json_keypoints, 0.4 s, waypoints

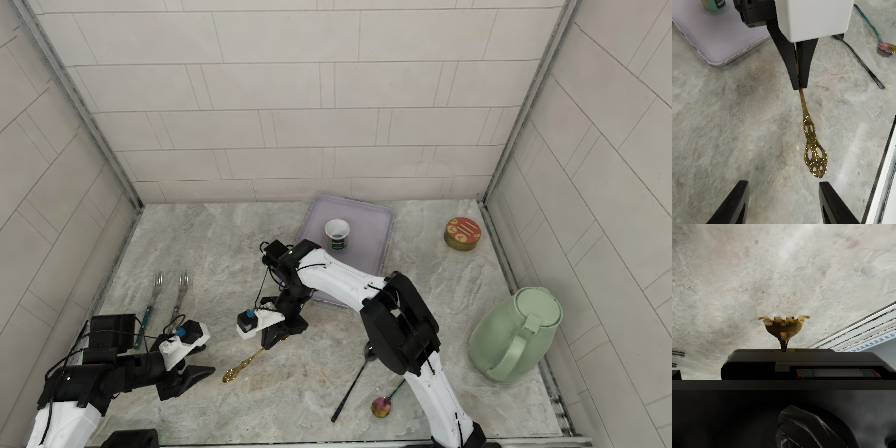R 221 81 102, -49 49 -72, -76 -64 9, 6. L 171 200 145, 39 -64 -67, -86 -51 -1, 48. Camera -110 -64 889, 65 -1 -76, -2 -100 0
{"right": {"points": [280.2, 22.8, 188.1, 230.9, 89.6, 100.5, 211.3, 73.2, 102.7]}, "left": {"points": [124.3, 276.0, 225.4, 141.4, 182.3, 144.7, 200.2, 217.2, 145.6]}}

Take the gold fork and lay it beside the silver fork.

{"right": {"points": [288.6, -1.3, 209.0, 255.8, 73.7, 120.7, 238.3, 63.9, 121.1]}, "left": {"points": [135.3, 263.8, 218.4, 151.4, 167.7, 140.3, 211.0, 202.4, 140.3]}}
